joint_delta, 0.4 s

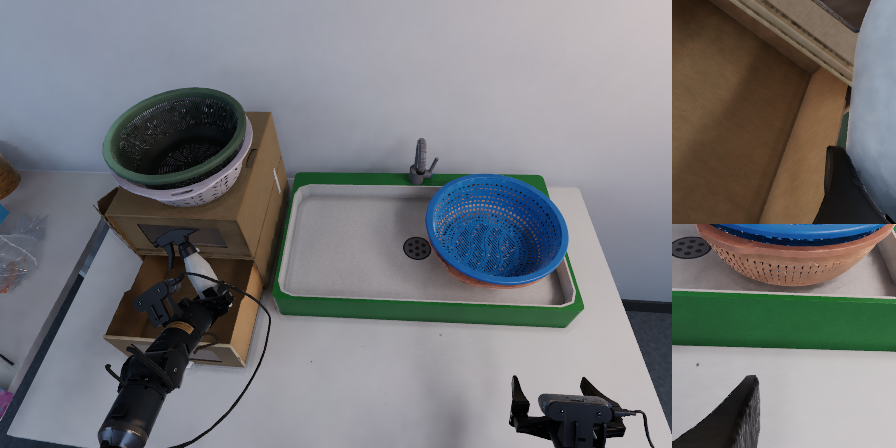R joints 7 22 -16 -16 23 18, 208 -286 190, 90 -1 -44, 2 -100 7, 99. L joints 0 59 -38 -8 15 -23, 328 308 214, 84 1 -54, 30 -84 45, 41. Camera -6 -2 889, 60 11 -79, 9 -99 -6

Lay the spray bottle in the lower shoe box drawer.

R498500502500495499501 L523561401629653240493
